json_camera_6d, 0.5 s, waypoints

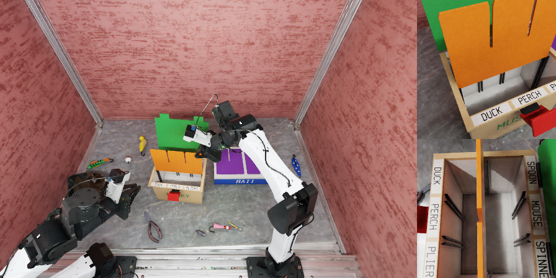R -37 56 746, -68 41 61, 11 -76 64, 3. L -236 159 670, 47 -33 82, 86 41 -32, 11. Camera 892, 1 -63 -77
{"right": {"position": [-0.037, 0.056, 0.746], "rotation": [-0.728, -0.501, -0.468, 0.111, -0.760, 0.640], "gripper": 0.003}, "left": {"position": [-0.236, 0.159, 0.670], "rotation": [0.226, -0.853, -0.471, 0.855, 0.405, -0.323], "gripper": 0.011}}

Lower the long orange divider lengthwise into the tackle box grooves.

{"right": {"position": [-0.038, 0.057, 0.751], "rotation": [-0.732, -0.506, -0.455, 0.112, -0.749, 0.653], "gripper": 0.000}, "left": {"position": [-0.236, 0.159, 0.670], "rotation": [0.225, -0.853, -0.471, 0.856, 0.404, -0.323], "gripper": 0.011}}
